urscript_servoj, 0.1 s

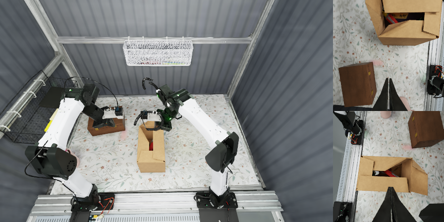R joints 37 107 115 -81 -26 -55, 273 -7 250, -6 51 -86, 99 11 -1, 0. L joints -6 97 104 -91 23 81, 307 213 243, 5 -40 -91, -100 -6 -3, 0. Camera -128 -49 877, 64 -1 -77, -2 -100 0
servoj([0.6503, 1.8697, 2.0111, -1.4206, -0.4586, -0.9646]) # right
rq_move(255) # right
servoj([-0.1134, 1.6943, 1.8215, -1.5928, 0.4040, 1.4120]) # left
rq_move(255) # left

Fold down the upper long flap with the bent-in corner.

servoj([0.5401, 1.9887, 2.1203, -1.4432, -0.6311, -1.0648]) # right
